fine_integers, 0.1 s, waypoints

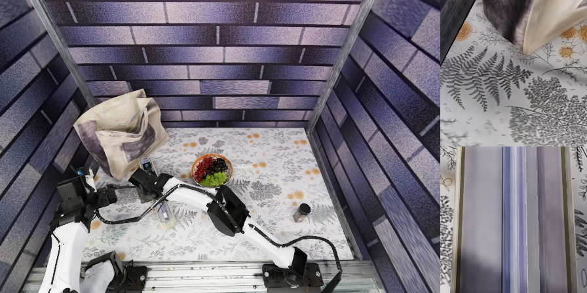R 324 223 51, 50 28 -82, 44 -90 -4, 89. L 255 400 150, 70 23 -68, 31 -95 0, 94. Camera -138 -38 870, 65 -2 -76, -2 -100 1
32398,22261,5096,-27732,-6296,-8585,8902,25475,39954,15010,-27334,-4360,-12038,9420

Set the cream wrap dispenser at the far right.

33211,22584,3978,-27664,-6455,-8417,8998,25484,39922,14993,-27384,-4371,-11993,9420
